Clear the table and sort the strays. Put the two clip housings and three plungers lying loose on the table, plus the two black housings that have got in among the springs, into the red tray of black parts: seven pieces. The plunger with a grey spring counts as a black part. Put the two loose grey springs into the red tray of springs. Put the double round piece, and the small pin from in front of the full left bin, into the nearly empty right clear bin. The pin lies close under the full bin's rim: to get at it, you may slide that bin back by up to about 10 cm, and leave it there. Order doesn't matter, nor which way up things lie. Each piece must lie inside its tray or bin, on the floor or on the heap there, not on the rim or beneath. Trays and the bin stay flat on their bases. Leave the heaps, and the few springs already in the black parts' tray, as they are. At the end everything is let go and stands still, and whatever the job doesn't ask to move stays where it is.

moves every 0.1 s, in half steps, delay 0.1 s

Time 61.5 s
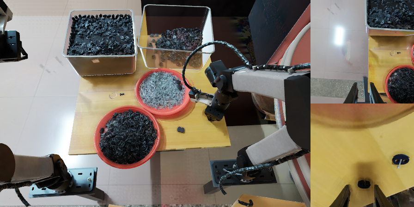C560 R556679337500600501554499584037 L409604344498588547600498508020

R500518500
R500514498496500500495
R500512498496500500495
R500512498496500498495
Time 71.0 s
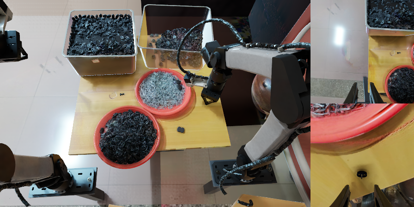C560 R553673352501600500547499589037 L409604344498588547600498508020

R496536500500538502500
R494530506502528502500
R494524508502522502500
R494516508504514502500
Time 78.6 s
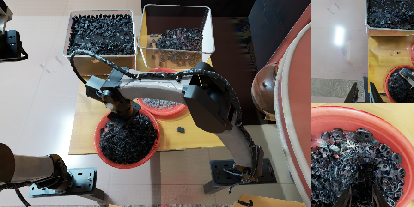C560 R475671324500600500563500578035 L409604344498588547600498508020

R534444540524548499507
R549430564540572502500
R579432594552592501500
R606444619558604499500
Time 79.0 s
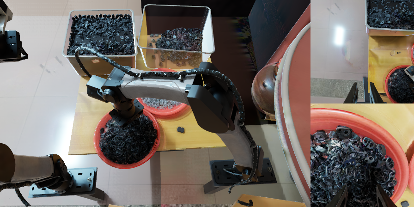C560 R479668327504600507577492563044 L409604344498588547600498508020

R623466642560608497500
R630482650560606495500
R628486646564606495500
R623480642568606497500
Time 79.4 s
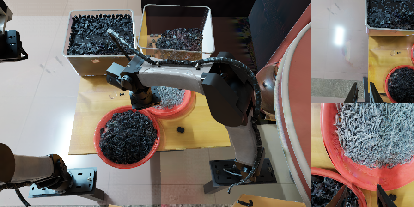C560 R498667345519595523597478513044 L409604344498588547600498508020

R613484632572608496500
R610494623574610494500
R597512601570596496500
R583518588570582498500
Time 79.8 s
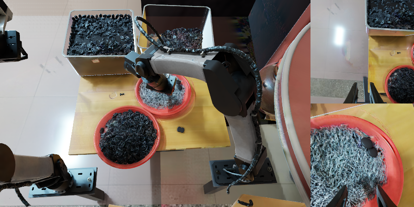C560 R515668363537586534587480455044 L409604344498588547600498508020

R557506565562558501500
R543502550552542499500
R528498533536524496500
R523494523524514495500
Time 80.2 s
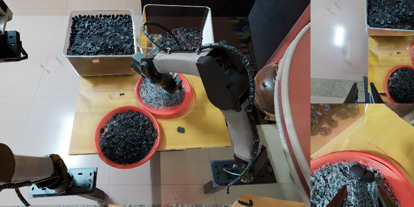C560 R522671371547578541570495428044 L409604344498588547600498508020

R521492517516508493500
R521492513512504493500
R523492513510504492500
R523492511510502492500
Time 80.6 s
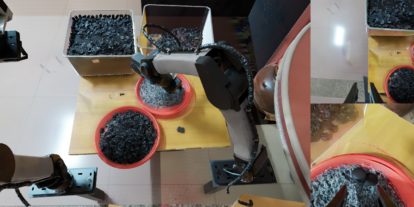C560 R522672372548577543567500426044 L409604344498588547600498508020

R519490511508502492500
R512492507506502494500
R504492504
R500496502
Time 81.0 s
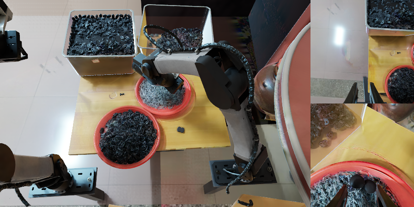C560 R525671373551574545566500425044 L409604344498588547600498508020

hold
hold
hold
R496510506502506506500
R497518512508516510500
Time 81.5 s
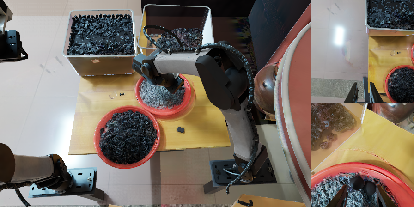C560 R525671374552573545566500424044 L409604344498588547600498508020

R495528516511518511500
R493532518511520511500
R493528514508514510500
R491522512508510510500
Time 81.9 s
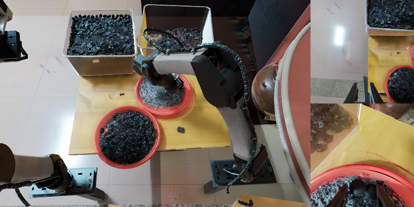C560 R525675375553573543559504420044 L409604344498588547600498508020

R492516508506506508500
R490518508504504508500
R492520506502502506500
R490522505502502506500
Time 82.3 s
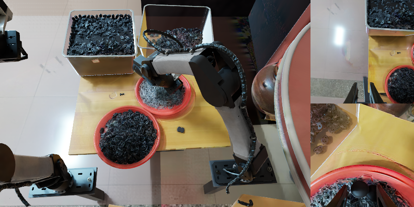C560 R525675376554572544557507418044 L409604344498588547600498508020

R490522505500502506500
R490522505500502508500
R490522505500500508500
R490522503500500508500
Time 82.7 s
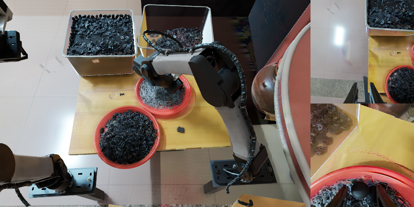C560 R525675376555571544557507418044 L409604344498588547600498508020

R490522503500500508500
R490522501498500506490
R494520498496500506490
R492520496496500506487
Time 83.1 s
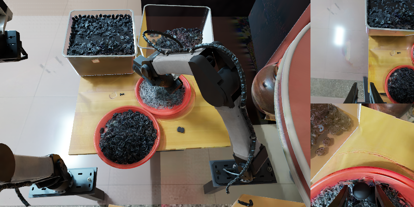C560 R526675376555571545557508418038 L409604344498588547600498508020

R492520496496500506492
R490518497496500506487
R490518497496500506491
R490518497496500506485
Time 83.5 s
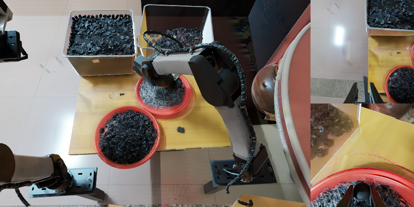C560 R526675377555570545557508418025 L409604344498588547600498508020

R490518495494500508485
R490512497496500506476
R490508497496500506476
R490484493496500506476
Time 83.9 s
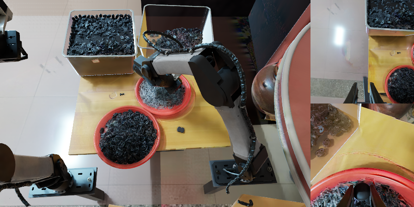C560 R526675377555570545557508418025 L409604344498588547600498508020

R489460487496500506490
R489440475496500506490
R488422463496502508490
R488416459498500506490
R492412462
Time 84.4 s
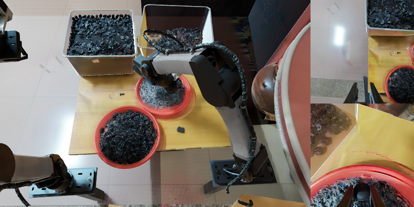C560 R525675375553573543556508417025 L409604344498588547600498508020

R499420476
R507430486
R510438492
R508438494
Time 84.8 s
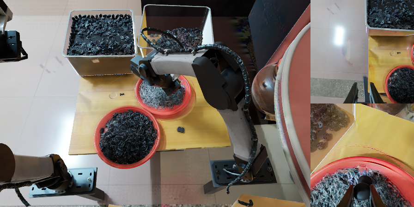C560 R523672371552574542556508417025 L409604344498588547600498508020

R508438494
R506444496
R506458496
R506478498
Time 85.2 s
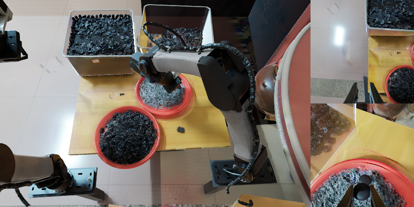C560 R523666371551574543556510417025 L409604344498588547600498508020

R508496498500500494490
R506502502
R504502502
R502504504
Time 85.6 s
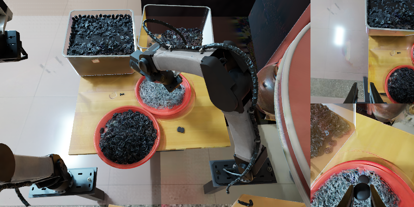C560 R524663370552574543556509418025 L409604344498588547600498508020

R500504502
R500504502
R500506502
R500506502
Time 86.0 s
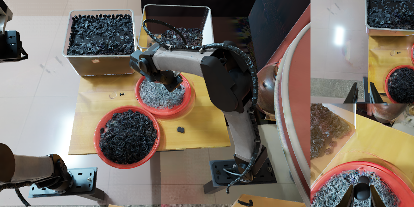C560 R524663371552573544556509418025 L409604344498588547600498508020

R500506502
R500506502
R500506502
R483502483488494507490
R464498464479488513490
R432500423465480522490
R402498387455472528490
R385494360451470530490
R378488348452472532490
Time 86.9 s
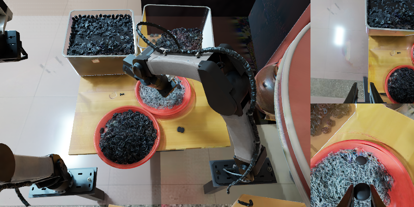C560 R514665361543582539563503423025 L409604344498588547600498508020

R382486348454476532490
R386490346454478532490
R390500345450478533490
R390510343448478533490
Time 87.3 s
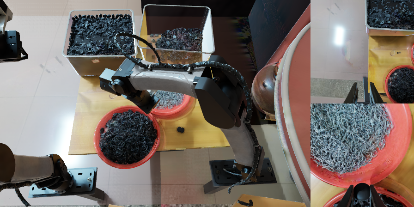C560 R494664340524593528575500434025 L409604344498588547600498508020

R403526361449478531490
R412540374451478528490
R433546407459482524490
R451544432467484520490
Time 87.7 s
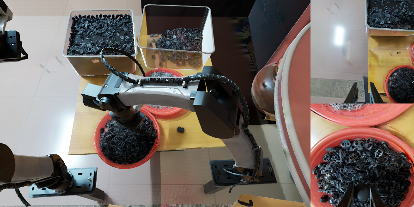C560 R479666321508599512582500443025 L409604344498588547600498508020

R472532455477488513490
R484524469482492507490
R493518474486494503514
R497518478488494501513
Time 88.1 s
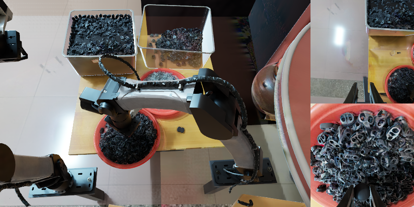C560 R474669317501600505584502446025 L409604344498588547600498508020

R499516478488494501512
R499518478490494501500
R501516482492494498500
R501510488494496498500
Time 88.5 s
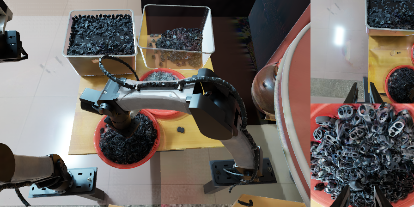C560 R474670315500600502585501447037 L409604344498588547600498508020

R500504494
hold
hold
hold
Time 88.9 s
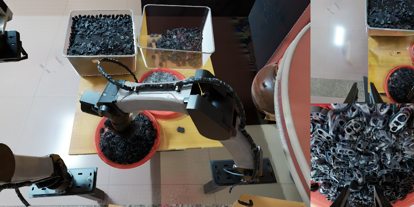C560 R474671314500600499586499449037 L409604344498588547600498508020

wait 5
R511472515502508504508
R521446529504516506508
R557436567506532508500
R591426604508546510500
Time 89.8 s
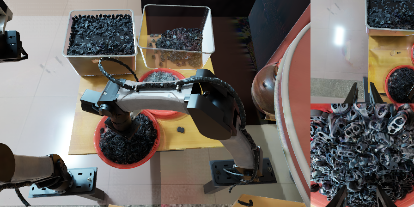C560 R475670315500600499585499447044 L409604344498588547600498508020

R617444628508550508500
R619466638508548506500
R617492634508542504500
R615502630508536502500
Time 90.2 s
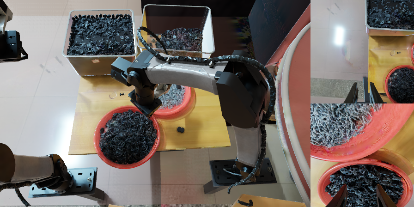C560 R494664335499600500567501426044 L409604344498588547600498508020

R613504632512536503500
R609502635514538507500
R596510623516538507500
R584516610516538507500
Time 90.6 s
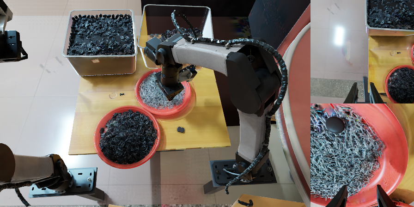C560 R514668356499600501547501412044 L409604344498588547600498508020

R554520577514528505500
R533526552510520503500
R513522527506510500500
R507516516504506500500
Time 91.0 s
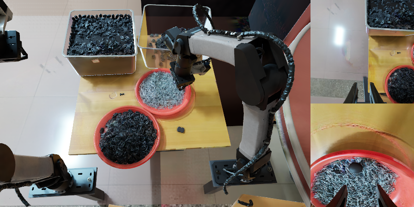C560 R524670368496600506533507406044 L409604344498588547600498508020

R505508510504506500500
R506504510504506500500
R506504508504506498500
R506504506
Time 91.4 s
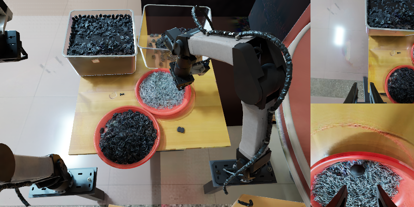C560 R523671368496600507533508406044 L409604344498588547600498508020

R506504506
R506502504
R504500504
hold
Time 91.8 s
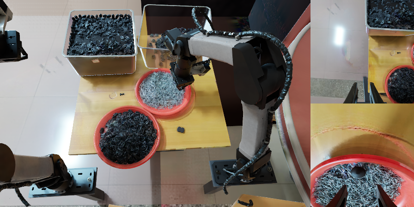C560 R524672369497600508531509405044 L409604344498588547600498508020

hold
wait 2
R500510504
R501520510
R501528512
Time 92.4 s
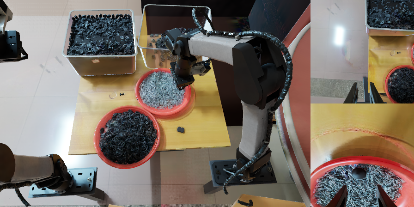C560 R524672370497600509530509405044 L409604344498588547600498508020

R503536510
R500530508
R498524506
R496518506
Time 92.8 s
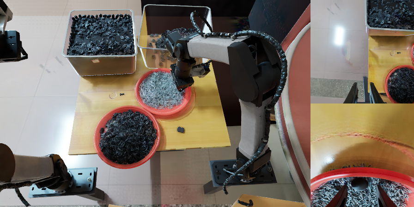C560 R525676371498600508529509405044 L409604344498588547600498508020

R498516502
R498514502
R500512500
R500512500
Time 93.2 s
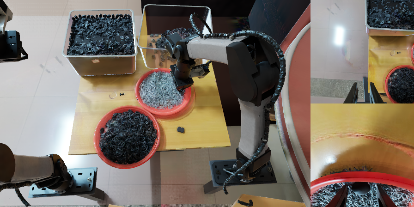C560 R525678371497600509529509405044 L409604344498588547600498508020

R500512500
R498512500
R500512500
R500512500
R500512498498496500490
R500512498498496500490
R500510500498498500486
R498510504500498500492
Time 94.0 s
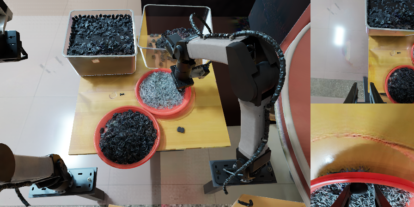C560 R525678370498600507530508405033 L409604344498588547600498508020

R496508506502500502488
R496508508502500502491
R495508510502500502485
R495508510502500502486
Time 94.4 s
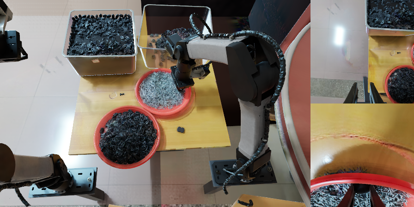C560 R525678369498600506531506405024 L409604344498588547600498508020

R495502510502500502477
R495498510502500502477
R494474508502500502477
R494450504
